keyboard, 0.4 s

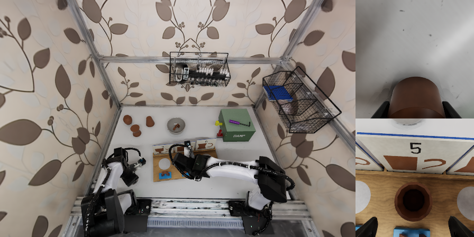R 50 786 346, -9 77 63, 99 -1 15, 82. L -270 871 271, 7 100 6, 68 0 -73, 57. Camera 898, -1 77 63, 100 1 0

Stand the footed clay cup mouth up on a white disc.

R> d6 f2 w6 k2 q2 j5 L> d2 r36 s3 x6
